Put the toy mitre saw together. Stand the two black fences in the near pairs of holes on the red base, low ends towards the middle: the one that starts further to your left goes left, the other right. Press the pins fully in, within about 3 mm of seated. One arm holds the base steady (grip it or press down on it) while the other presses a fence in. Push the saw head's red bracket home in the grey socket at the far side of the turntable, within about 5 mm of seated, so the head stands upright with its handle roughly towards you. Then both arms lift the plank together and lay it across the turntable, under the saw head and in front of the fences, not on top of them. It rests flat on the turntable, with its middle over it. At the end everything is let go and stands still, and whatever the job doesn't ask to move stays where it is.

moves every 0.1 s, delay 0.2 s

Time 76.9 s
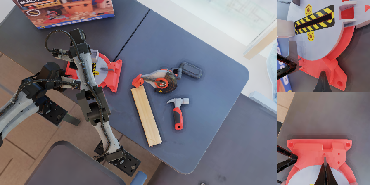C579 R420824352461592508516498599003 L416827339543580543485553417000

R495496500501499503498 L500508501
R496496499500499503498 L499511500
R496496499500499503498 L497511498
R497496499 L496511496498500503500
R497496500 L494511494497500504500
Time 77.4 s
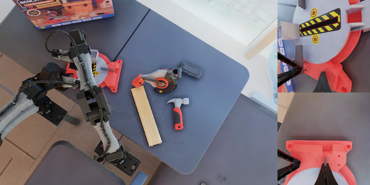C579 R420824352460591509515497599003 L418827341546576546488557419000

R498497500 L494511494496500504500
R499497500 L494511494496500504500
R500497501 L494511494496500504500
R500498501 L494510494496500504500
R500498501 L494511494496500504500
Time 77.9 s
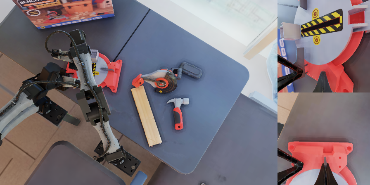C579 R419824352458590508514498599003 L418827341546576547488557419000

R501498501 L494511493496500504500
R501498501 L494511493496500504500
R500498501 L493510494496500504500
R500498501 L493510494496500504500
R500498501 L494510493496500504500
R501498501 L495510493496501504500
R500498501 L494510493497501504500
R500498501 L494510494497500504500
R500498501 L494510494497500504500
R500498501 L494510494497500504500
L494510494496500504500
L494510494496500503500
L494510494496500504500
L494510493496500504500
L494510493496501504500
R501500499 L494510494496500504500
R501501499 L494510494497500503500
L495510493497501503500
R501502498 L494510493496500504500
R501503498 L494510493496501504500
R501503498 L494510493496500504500
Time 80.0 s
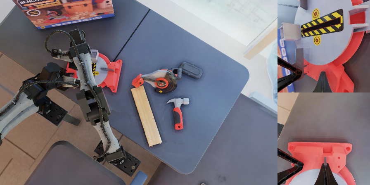C579 R419824352458590508514498599003 L419827341546575547488558419000

R501504498 L494510494496500504500
R501505498 L495509493496501503500
R501505498 L494509494496500503500
R501506498 L495509493497501503500
R502506497 L495509493496501504500
R502507497 L495509493496501504500
R502506496 L495509493496501503500
R502504496 L494509493496500503500
R502503497 L495509493496501503500
R503504496 L495509493496501503500
R502505496 L495509493496501504500
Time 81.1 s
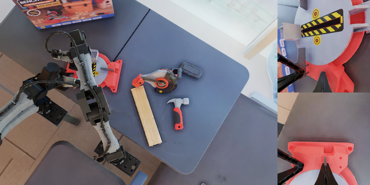C579 R419824352458590508514498599003 L419827341546575547488558419000

R502506497 L495509493496501504500
R502508497 L495509493496501503500
R501510498 L495509493496500503500
R501512498499500498497 L495509493496501503500
R501515498 L495509493496501503500
R501514498 L495510493496501504500
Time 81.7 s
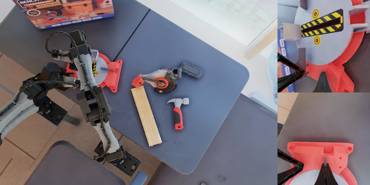C579 R419825352458590509514497599003 L419827341546575547488558419000

R501515498 L495509493496501503500
R501512498499500497498 L495509493496501503500
R501510498499500497498 L495509493496501503500
R501510498499500497498 L495509493496501503500
R501510498 L495509493496500503500
R501510498 L495509493496500503500
R501510498 L495509493496500503500
R501510498 L494510493496500503500
R501510498 L494509493496500503500
R501510498 L495509493496500503500
R501509499 L495509493496500503500
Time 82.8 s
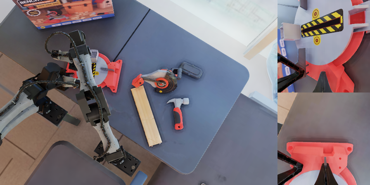C579 R419825352459591509514496599003 L419827341546575547487558419000

R501509499 L495509493496500503500
R501508499 L494509493496500503500
R501506499 L494510493496500503500
R501502499 L495509493496500503500
R501502499 L495509493496500503500
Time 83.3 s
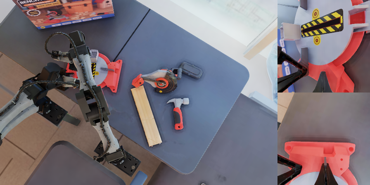C579 R419826352460591509514496599003 L419827341546575547487558419000

R501502499 L495509493496500503500
R501502499 L494509493496500503500
R501502499 L494510493496500503500
R501502499 L494509493496500503500
R500502499 L495509493496500503500
R500501499499500500533 L498505496496500503500
R499501499499500500533 L500501500496500503500
R499497500499500500523 L500501500496500503500
R499490501 L499501499497500503500
R499482500 L499501498
R498476501 L498501498
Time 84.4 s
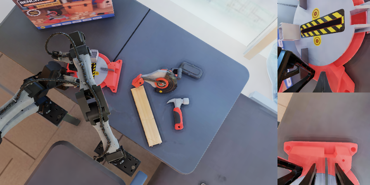C579 R419828352460591508514497599034 L419827342545577545486556418000

R504469501502504502500 L498501498
R510466500502508504500 L498501498
R520465497503515506500 L498501498
R528462496504520508500 L498501499
R534461499507525510500 L498498498
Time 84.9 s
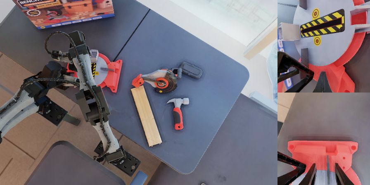C579 R420826349461592506518501598034 L419827342545577545486556418000

R533462505509526512500 L498495498
R530467506509526512500 L498488498
R527469507509526513500 L497481498
R528470507509526512500 L498471501496497499500
R529470507510526512500 L501461505495493496500
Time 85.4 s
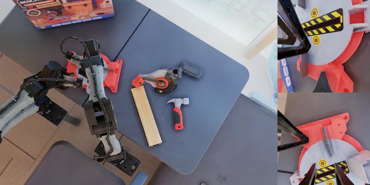C579 R435821344459589520548502588035 L418827340543580543485553416000

R529468508510526512500 L505455510493490492500
R530469508511526512500 L508453512491487488500
R530470507511526512500 L508457511489486487500
R530471506511526512500 L509459510489486487500
R529472506511525512500 L510460510489486486500
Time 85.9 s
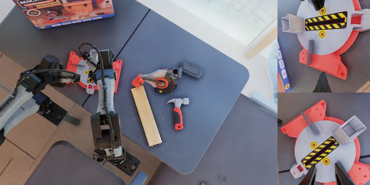C579 R448820341461585536573505568035 L415819341537586535497539408000

R529473506512525512500 L510461510489486486500
R529475505512525511500 L510463511490485486500
R529476504512526511500 L510463511490485486500
R530476504513526510500 L509465511491484486500
R531477504514526510500 L508465512492483486500
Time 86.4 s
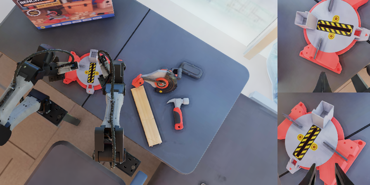C579 R459819336466579550590512542035 L415811342538589525519519404000

R532478503514526509500 L508467512492483487500
R532479503515527508500 L508467512493483487500
R532480502515527508500 L508467513493482487500
R532480502515527508500 L507469513494481487500
R533480502516527508500 L507469514494481488500
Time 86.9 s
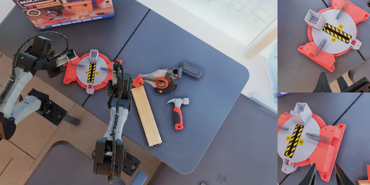C579 R469821330476573563597521513035 L415805344540590518542500409000

R533480502516527507500 L506470514494481488500
R533481501516527507500 L506471515495480488500
R534480501516527507500 L506472515495480488500
R535480501517528506500 L506472515495480488500
R534480501517527506500 L506472516495481489500
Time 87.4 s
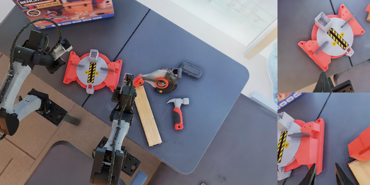C579 R478825324490568573594530484035 L414801346543589516563483424000

R527478506515520503500 L506474515499486491500
R526477508515519503500 L506475513500487491500
R526477509515517502500 L505476513501488491500
R525480506514517502500 L505476514501488492500
R523479507512515501500 L505477514502491492500
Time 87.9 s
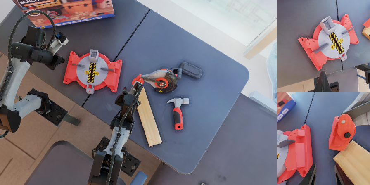C579 R485827321504563578585539464035 L414798347544588514576472441000

R519479511512511500500 L506477514503492493500
R517480514511509499500 L505477514503492493500
R516484515510508499500 L505477514503492493500
R515485515509507498500 L505477515503492493500
R515484516510507498500 L505477514503492493500
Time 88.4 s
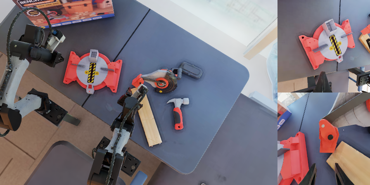C579 R489828321510561579579543457035 L414797348545588514581466452000

R514481515510506497500 L505478513505495494500
R512479514510505497500 L505479512506497495500
R511478512510504497500 L505480512507498495500
R510478511509503497500 L505481512508499495500
R510480510508503497500 L505481513508500495500
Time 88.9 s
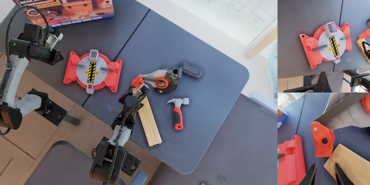C579 R490829323513560579577544454035 L414796349546588513583463459000

R509481509508503497500 L505481513508500496500
R508482509507503497500 L505483511508500496500
R507485507506502498500 L504489508506500497500
R505488505504501499500 L502495504503500499500
R503491504 L501497502
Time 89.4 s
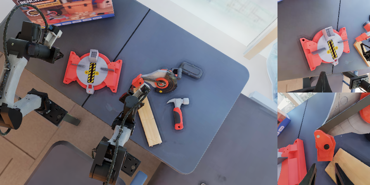C579 R492827324516556581577545455035 L415792351549585518582462458000

R500494504 L500497501
R499497503
hold
R498502500
R498503499
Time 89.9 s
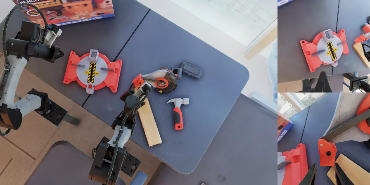C579 R493824325517553583577545455035 L415791352549585519582462457000

R498503499
R499503499
R499503499
R500503499
R500503499
R499503499
R499502499
R499502499
R500502499
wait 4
R502502502500499500510
R503504505499498500510
R503506510500498500505
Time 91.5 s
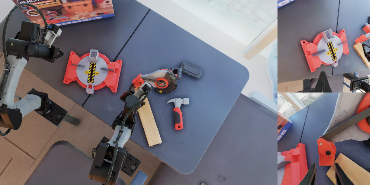C579 R493825325517554582577545455039 L415791352549585520582462457000

R503502515
R503499516503498499500
R502495516505498498500
R502493515505498498500
R502494514505498498500
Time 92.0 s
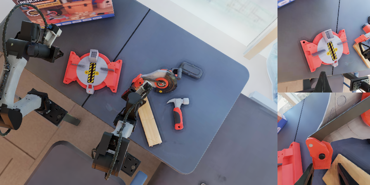C579 R494830328515558580576545453044 L415791352549585520582462457000

R502494512505499498500
R502494512504499498500
R501496511504499498500
R502495509503499498500
R501495506503499498500
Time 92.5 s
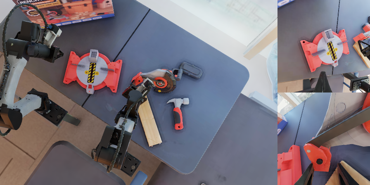C579 R495830331515557581576545454044 L415791352549585519582462457000

R500495504503499498500
R500495504503499498500
R500495504503499498500
R500495503
R500496503
